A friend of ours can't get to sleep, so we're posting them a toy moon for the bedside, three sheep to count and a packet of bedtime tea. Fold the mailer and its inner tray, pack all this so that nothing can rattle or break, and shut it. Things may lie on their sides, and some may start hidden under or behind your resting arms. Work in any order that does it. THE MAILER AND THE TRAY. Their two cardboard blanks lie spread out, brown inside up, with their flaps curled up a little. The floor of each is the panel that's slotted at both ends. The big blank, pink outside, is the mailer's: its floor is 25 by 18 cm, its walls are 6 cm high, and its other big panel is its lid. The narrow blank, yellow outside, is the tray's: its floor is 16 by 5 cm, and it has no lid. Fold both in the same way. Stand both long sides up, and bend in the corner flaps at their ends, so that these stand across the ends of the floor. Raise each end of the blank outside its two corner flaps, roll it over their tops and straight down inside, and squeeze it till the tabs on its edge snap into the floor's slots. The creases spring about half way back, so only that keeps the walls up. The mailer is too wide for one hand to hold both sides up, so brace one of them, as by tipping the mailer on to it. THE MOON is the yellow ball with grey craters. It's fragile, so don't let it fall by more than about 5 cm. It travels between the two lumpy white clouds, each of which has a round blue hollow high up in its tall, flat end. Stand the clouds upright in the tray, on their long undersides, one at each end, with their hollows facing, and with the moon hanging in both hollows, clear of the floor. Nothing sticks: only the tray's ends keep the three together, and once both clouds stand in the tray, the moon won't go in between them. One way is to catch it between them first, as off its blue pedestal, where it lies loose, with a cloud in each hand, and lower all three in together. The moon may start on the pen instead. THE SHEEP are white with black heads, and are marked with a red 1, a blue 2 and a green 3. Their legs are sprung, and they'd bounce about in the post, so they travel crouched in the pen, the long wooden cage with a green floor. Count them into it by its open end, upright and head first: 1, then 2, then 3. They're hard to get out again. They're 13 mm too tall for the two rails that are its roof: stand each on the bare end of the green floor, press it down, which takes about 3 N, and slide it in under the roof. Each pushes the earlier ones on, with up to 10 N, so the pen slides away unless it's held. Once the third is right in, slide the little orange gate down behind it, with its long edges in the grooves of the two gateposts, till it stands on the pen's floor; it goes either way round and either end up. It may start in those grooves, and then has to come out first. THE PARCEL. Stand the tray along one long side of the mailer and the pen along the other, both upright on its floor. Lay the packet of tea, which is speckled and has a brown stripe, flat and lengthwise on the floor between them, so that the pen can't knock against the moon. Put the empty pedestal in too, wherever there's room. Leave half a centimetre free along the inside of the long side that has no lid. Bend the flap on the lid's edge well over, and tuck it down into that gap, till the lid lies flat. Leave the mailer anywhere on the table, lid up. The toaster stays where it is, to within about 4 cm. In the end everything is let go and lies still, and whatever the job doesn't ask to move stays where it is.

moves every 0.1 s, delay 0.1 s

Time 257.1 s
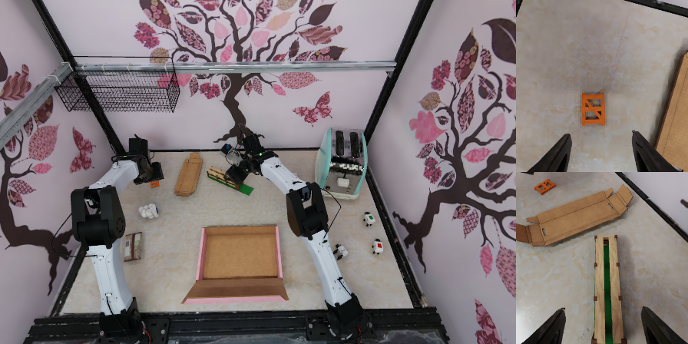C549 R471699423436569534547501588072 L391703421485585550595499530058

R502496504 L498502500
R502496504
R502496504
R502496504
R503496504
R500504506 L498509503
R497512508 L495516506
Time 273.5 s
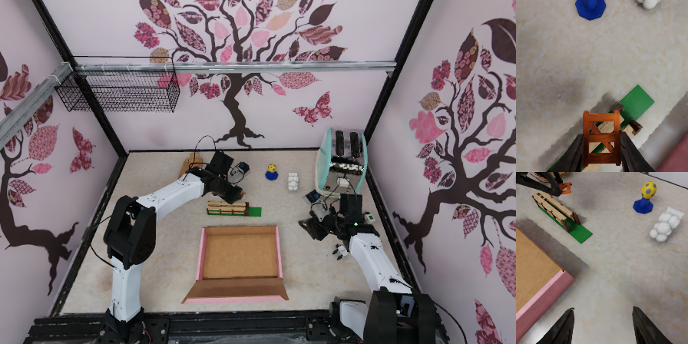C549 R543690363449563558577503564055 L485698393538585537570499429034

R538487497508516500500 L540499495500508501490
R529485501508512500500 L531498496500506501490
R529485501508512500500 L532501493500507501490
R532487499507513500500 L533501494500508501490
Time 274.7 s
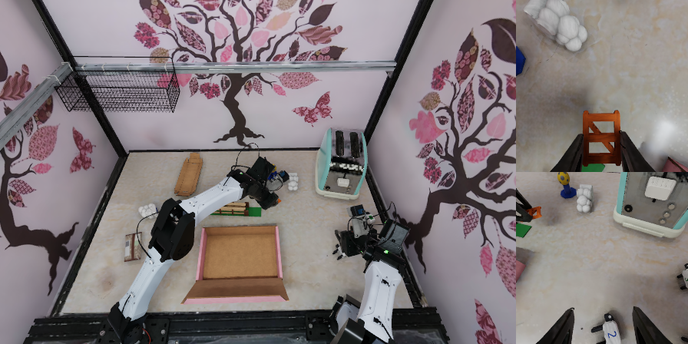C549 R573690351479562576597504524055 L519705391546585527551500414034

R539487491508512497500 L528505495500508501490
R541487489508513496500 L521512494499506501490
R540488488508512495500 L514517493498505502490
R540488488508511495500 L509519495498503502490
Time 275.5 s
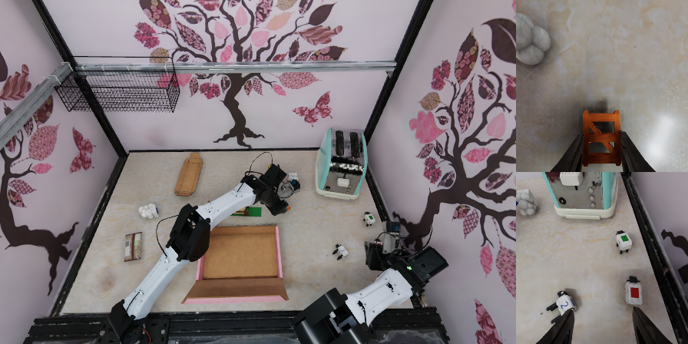C549 R597691338506560579599505488055 L526714390546585523546499411034

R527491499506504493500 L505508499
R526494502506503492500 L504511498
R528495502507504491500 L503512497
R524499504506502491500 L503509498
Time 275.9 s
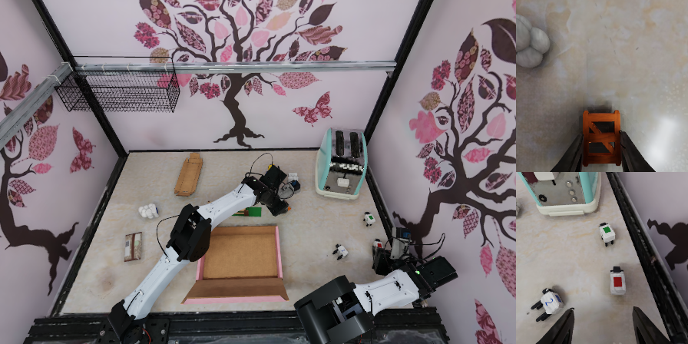C549 R601695336509561579598507483055 L526716391547585524546499411034

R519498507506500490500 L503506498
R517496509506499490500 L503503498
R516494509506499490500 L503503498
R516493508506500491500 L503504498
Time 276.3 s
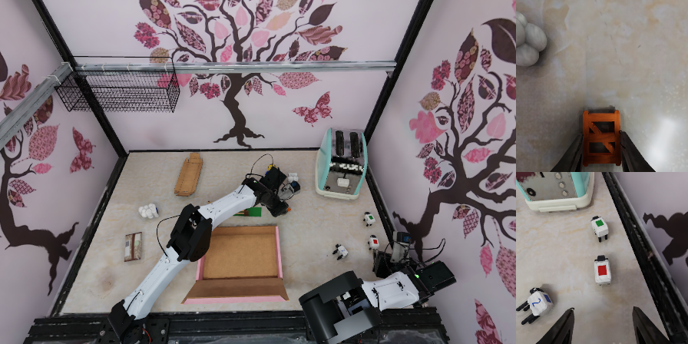C549 R602699337511560579598506483055 L526717391547585524546499411034

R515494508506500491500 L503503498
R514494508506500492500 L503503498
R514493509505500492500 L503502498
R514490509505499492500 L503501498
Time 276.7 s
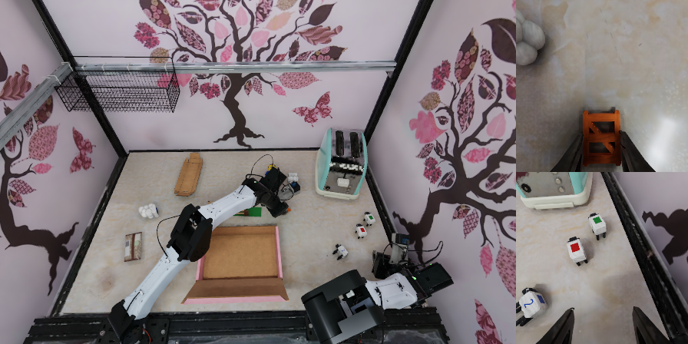C549 R602701337511560579598505483055 L526718391547585524546499411034

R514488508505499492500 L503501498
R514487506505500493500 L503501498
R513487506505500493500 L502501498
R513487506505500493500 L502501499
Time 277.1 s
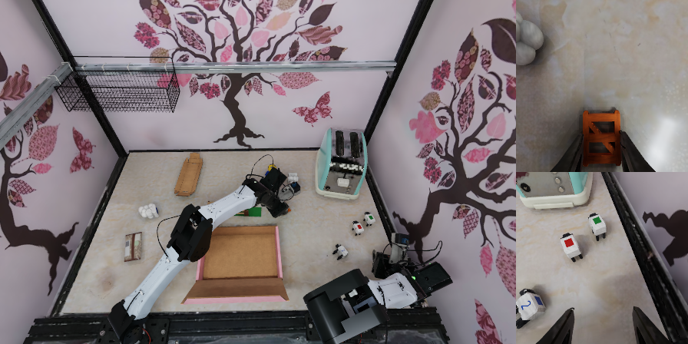C549 R603701337511559580598504483055 L527718390547585524546499411034

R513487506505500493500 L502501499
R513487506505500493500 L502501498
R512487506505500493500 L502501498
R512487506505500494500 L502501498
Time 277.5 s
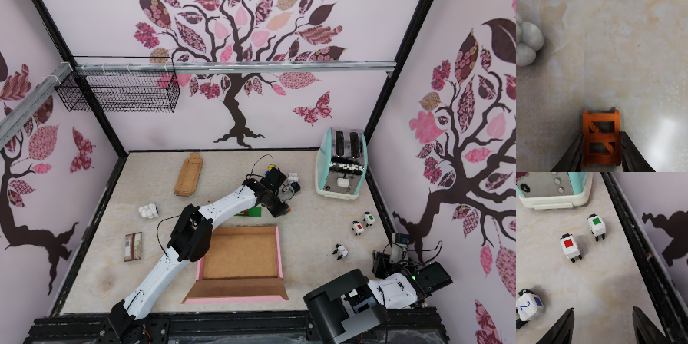C549 R603701338512559580598504483055 L527718391547585524546499411034

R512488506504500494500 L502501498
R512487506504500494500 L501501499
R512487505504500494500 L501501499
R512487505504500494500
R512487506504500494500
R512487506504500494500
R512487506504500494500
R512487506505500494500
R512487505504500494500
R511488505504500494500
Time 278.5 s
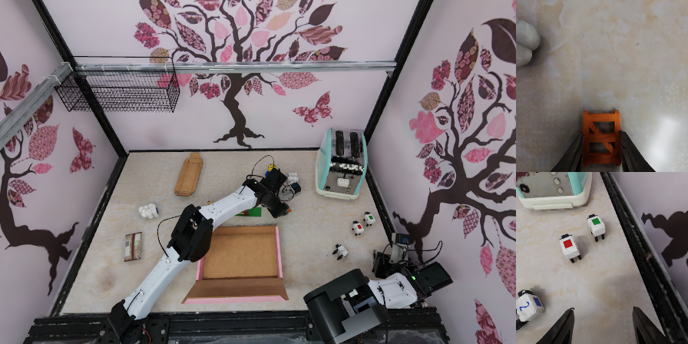C549 R603701338512559580598504482055 L527718390547585523545500411034

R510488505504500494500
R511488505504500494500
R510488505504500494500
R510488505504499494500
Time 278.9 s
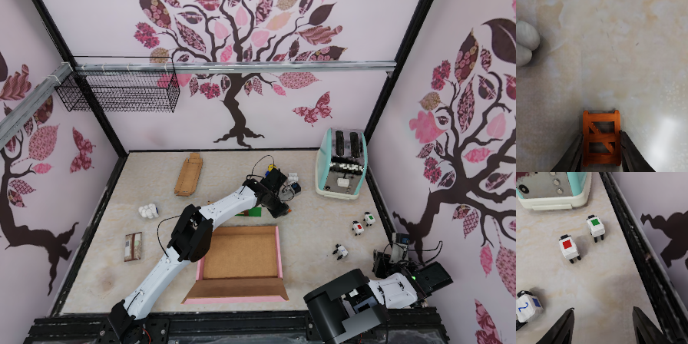C549 R603701338512559580598504482055 L527718390547585523545500411034

R510488505504499494500
R510488505504499494500
R504488516504492494500 L500499500500500500530
R498488528504484494500 L500499500500500500530
R494487537505477494500 L498488499500500500521
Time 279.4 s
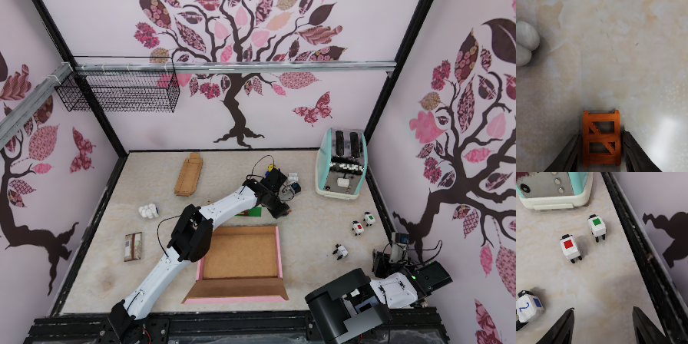C549 R601702340506560580599506488055 L527718390547585523545499411059

R495484540506475492500 L497477499
R497482537507477491500 L495463498
R498483534508480492500 L494451497
R498484530508482493500 L491445496
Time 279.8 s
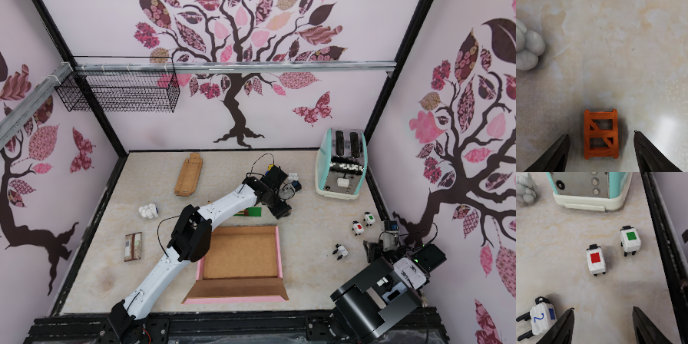C549 R596702351485559579599506514056 L527710390548585524545500411062

R500486523507487494500 L490456495
R501486519507489494500 L481459495499501501500
R501487517506490495500 L472465493498502502500
R502488516506491496500 L472463493498502502500
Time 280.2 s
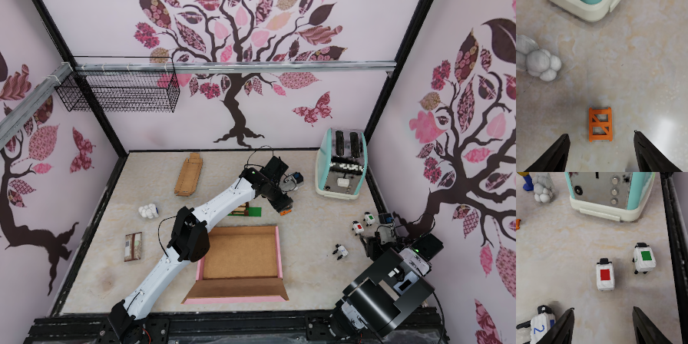C549 R595701355479559578597504523056 L526704388547585522543499410062

R503489513506494496500 L462459499501504499500
R504489510506496496500 L455462504502506496500
R505489508506497496500 L448469504503508496500
R505489508505498497500 L451470509505509493500
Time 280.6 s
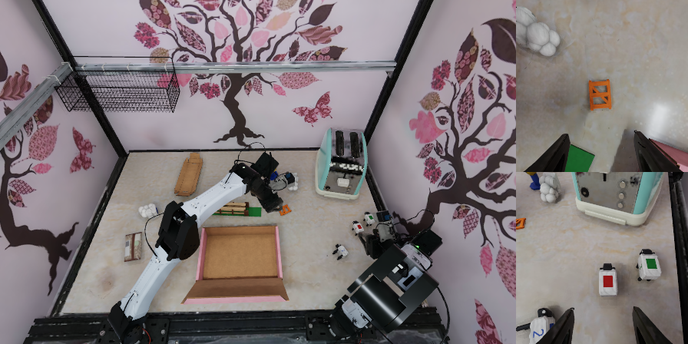C549 R594701356476559577596503527055 L511699387547587516538496408062

R505489508505498497500 L455473509506510492500
R506489508505498497500 L458476506506511492500
R506489508505498497500 L471476504506509493500
R506489508506498497500 L470476502506510493500
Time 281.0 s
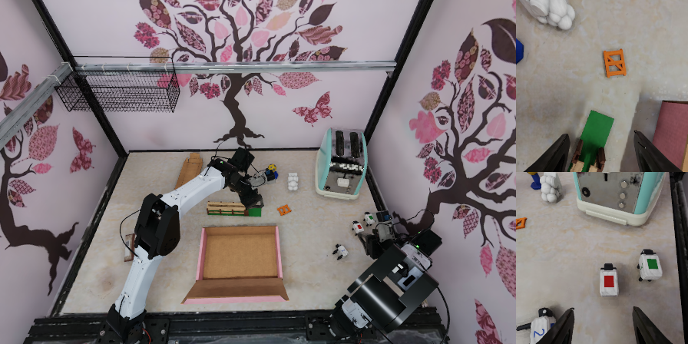C549 R594701356476559577596504527056 L498698389551585513531496405062

R506489508506498497500 L467476501506511493500
R507489509506498496500 L458478500505511494500
R507489508505498496500 L464478502505508494500
R507489508505498496500 L463479500504509495500
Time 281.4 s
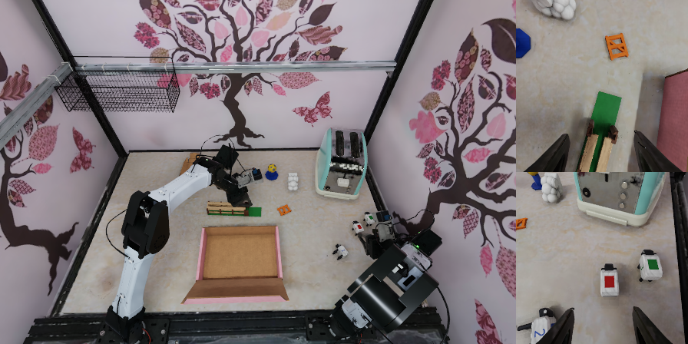C549 R594701356476558577596504527056 L488697391555583511524497403062

R507489508505498496500 L463480496503510495500
R507489508505499497500 L457481494503512495500
R507489508505499497500 L463483492501509496500
R507489509505499497500 L463483491501509496500
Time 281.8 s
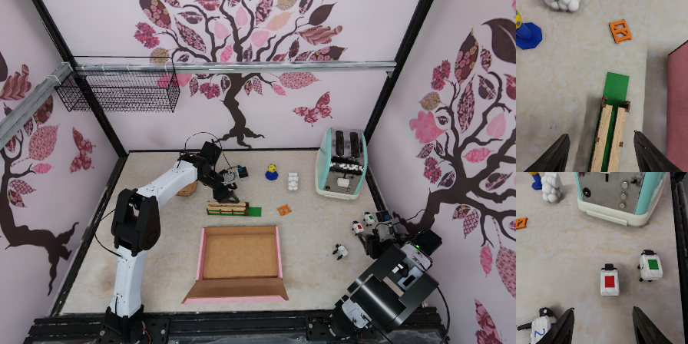C549 R594701356476559577596504528055 L477696393559580509516499401062

R507489508505499496500 L466484489501510496500
R507489508505499496500 L467485487500510496500
R507489508505499496500 L468485488500508496500
R507489508505499496500 L473485489500507496500
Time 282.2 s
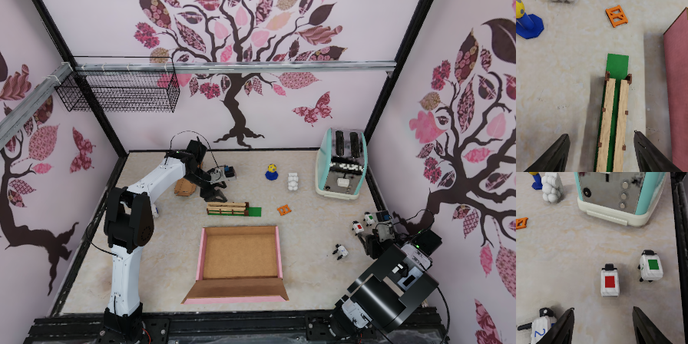C549 R594701356475559577596504528055 L467696394561579505509500400062

R507489508505499496500 L482489489500505497500
R507490508505499497500 L488492488499504497500
R506491506505499498500 L491495489499503498500
R503495504503499499500 L491497489498502498500
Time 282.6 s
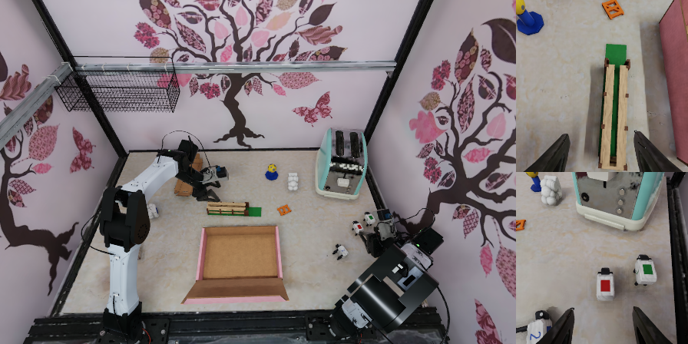C549 R595699357476556579596500528056 L464696393562578504503502400062

R501498502 L490499490498501498500
R502499502 L489499491497500498500
R501499501 L489500491497500498500
R502499501 L491497493498500498500
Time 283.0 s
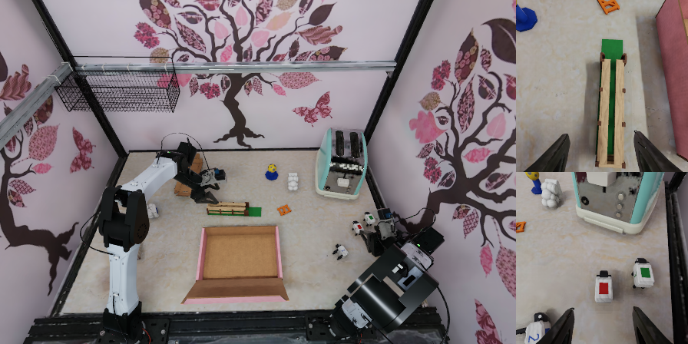C549 R595699358476556579596500529056 L462698393562578503502502400062

R501499501 L493497492498500498500
R501499501 L495495493498499498500
R501499501 L496495493497499498500
R501499501 L496494493497499498500
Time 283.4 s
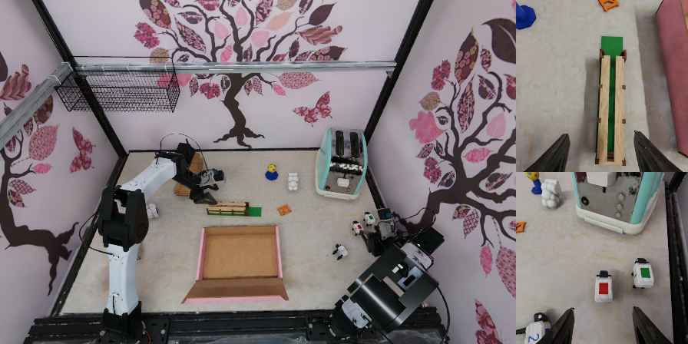C549 R595699358476556579596500529056 L461699392562578502502502400062

R502499501 L496493493498499498500
R501499501 L496493493498499498500
R501499501 L496493493498499498500
R501499501 L496493493497499498500
R501499501 L496493493497499498500
R501499501 L496493494
R501499501 L496493495
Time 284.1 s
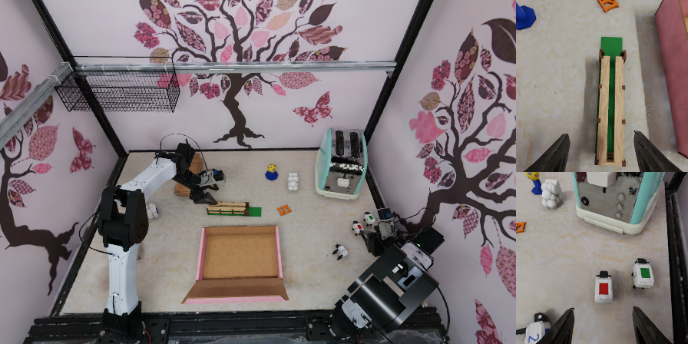C549 R595698358476556579596500529056 L461699392563578502502501400062

R502499501 L496493495
L496494495
L497494494
L498494494
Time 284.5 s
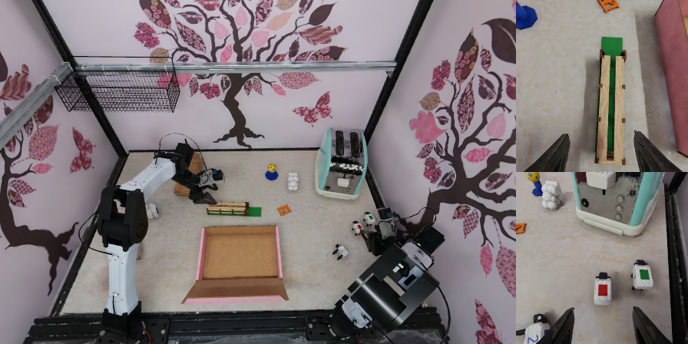C549 R595698358476556580596500529056 L461699392563577502502501400062

L498494494
L498494495
L498494495
L498494495
L498494495
L498494495
L498494495
L498494496
L499494498
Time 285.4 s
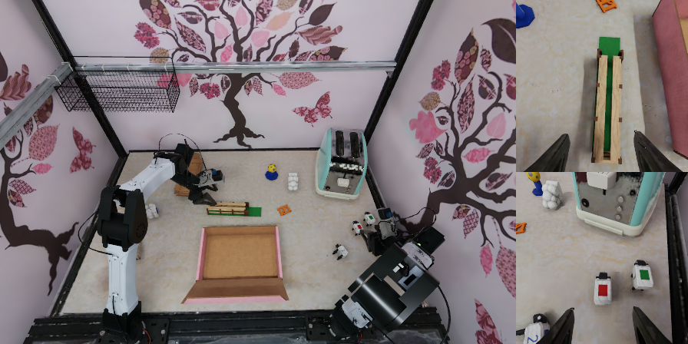C549 R595698358476556580596500529056 L460698391564577501503499400062

L499496499
L499497499
L499497500
R499508503500501500487 L502505498501501500513
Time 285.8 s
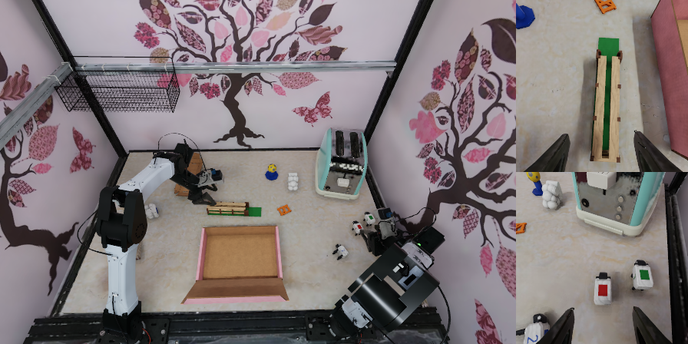C549 R595698358476556580596500529056 L460698391564577501503499400062

R498516507500502500487 L505513497501503500513
R497524508500503500492 L507520497501504500507
R495528508499504501500 L510522500503505499500
R498526507499504500500 L511525501503505499500
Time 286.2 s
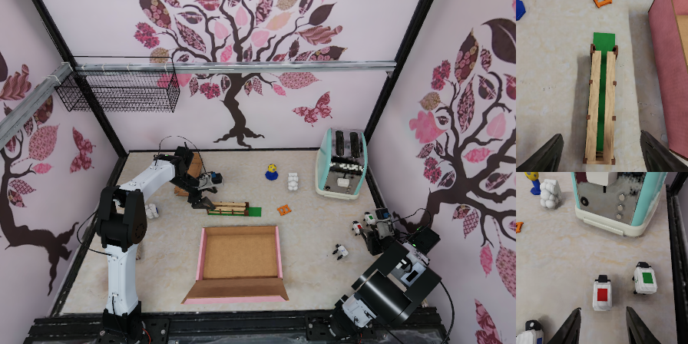C549 R594704361475554580596500529043 L460702389564577499501498400074

R502521508499504499500 L512528500502505500500
R503515505499504499500 L511524500501504500500
R502514504499503499500 L511525501500503500500
R500514503498503499500 L509525501
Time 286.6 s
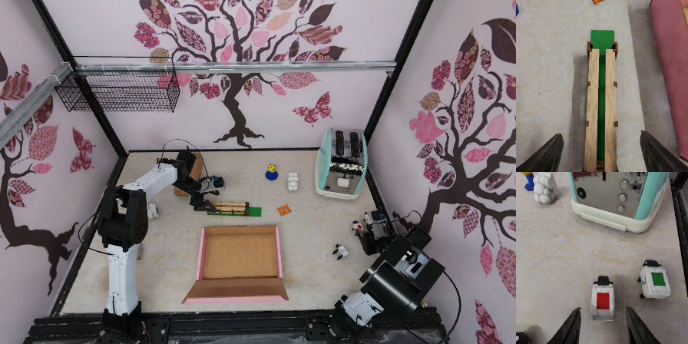C549 R594707363476553581596499528043 L462705389564577499499500400074

R499515502497503499500 L509525501
R499513500497503500500 L509522499
R500511498497503500500 L509521499
R500510497497503500500 L509521500
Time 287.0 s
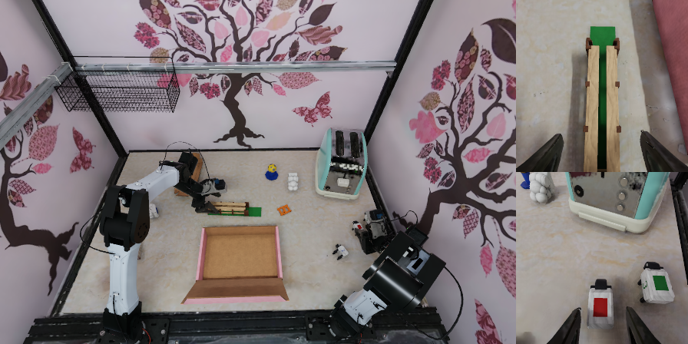C549 R594709365477553581596499528043 L463708389564577499498501400074

R499510496497503500500 L509523500
R498509496497503500500 L508523499
R497510496496502501500 L507520498
R498509496496502501500 L506517499
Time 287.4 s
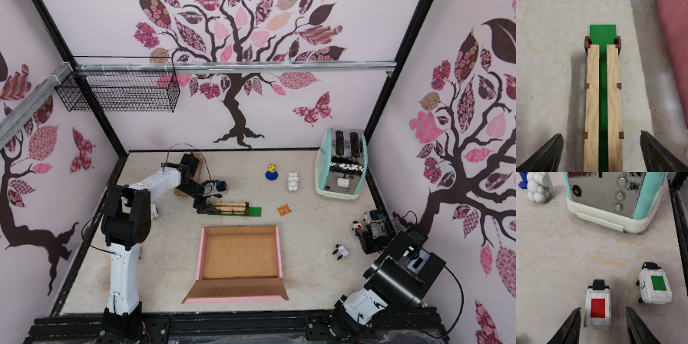C549 R594709365477553582596498528043 L464710390564577500497502400074

R498509496496502501500 L506515499
R498508496497502501500 L506515499
R498508496497502501500 L506515499
R498508496497502501500 L506515498
R498508496497502501500 L506515498
R498508496497502501500 L506515498497501501500
R498508496497502501500 L505515498497501501500
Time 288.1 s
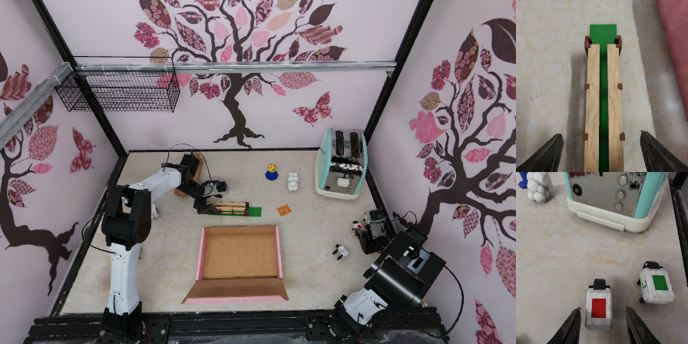C549 R594710364478554581596499527043 L464710390564577500497502400074

R499506497497502500500 L505515498497500501500
R500503499 L505514499
L505514499
L505514498
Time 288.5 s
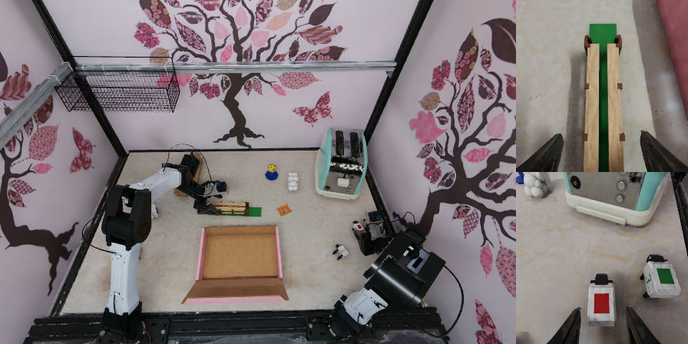C549 R594711364478555581596500526043 L464710390564577500497502400074

L505514498
L505514498
L505514498
L505514498
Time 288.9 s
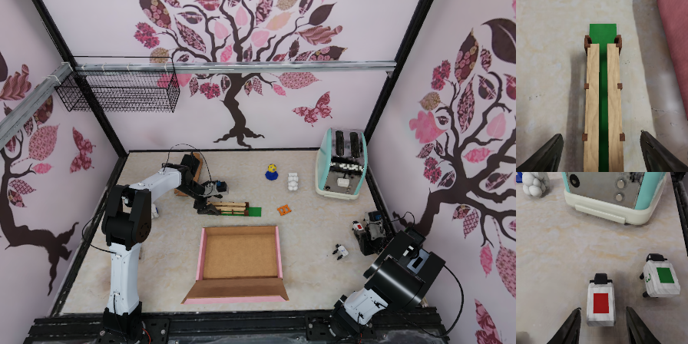C549 R594711364479556580597500526043 L464711390564577499497502400074

L504513498
L503510499
L501504500
hold
